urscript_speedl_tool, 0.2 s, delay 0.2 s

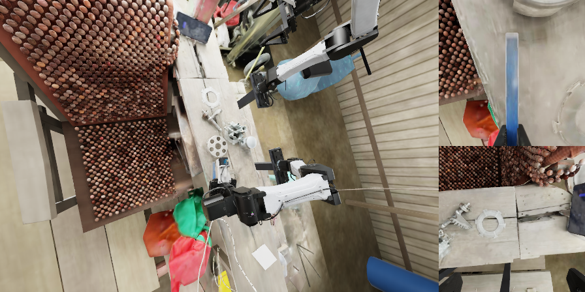R 278 282 428, -47 87 -13, -25 1 97, 95. L 247 552 -58, 4 98 22, 100 -5 4, 10. Camera 589, 43 89 15, 90 -43 0

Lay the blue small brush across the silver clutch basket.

speedl(in_tool([0.000, 0.000, 0.000, 0.00, 0.00, 0.00]), a=5) # right
rq_move(0) # right
speedl(in_tool([0.179, 0.061, 0.039, 0.15, -0.01, -0.44]), a=5) # left
rq_move(255) # left
